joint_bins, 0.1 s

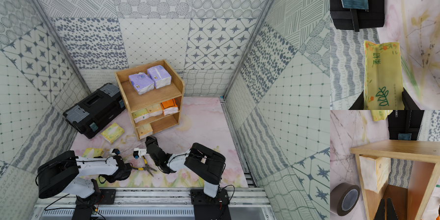R joints 61 103 39 43 34 -79, 295 37 102, 86 41 -31, 27 14 95, 0. L joints -57 84 28 -78 -59 -49, 159 326 90, 52 76 -39, -22 -32 -92, 42. Camera -107 -65 881, 63 0 -78, 0 -100 0

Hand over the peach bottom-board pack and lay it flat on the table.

125 133 134 130 125 126 0 130 128 126 135 126 134 0
